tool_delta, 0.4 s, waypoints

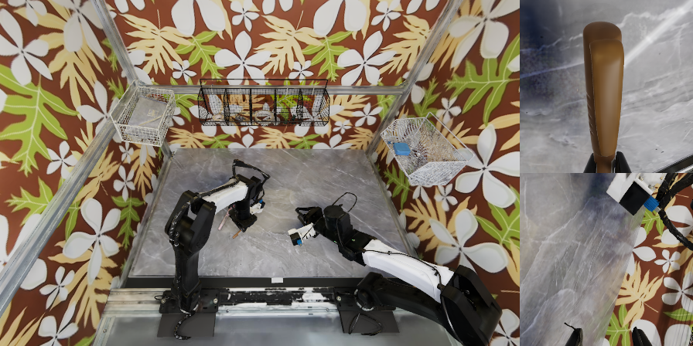R 158 733 392, -55 47 69, -32 -88 35, 30. L -66 827 372, -3 98 -21, 71 -12 -69, 10. Camera 884, 0 78 63, 100 0 0

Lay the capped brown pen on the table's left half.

R496473486524506499501 L510480518513506498490
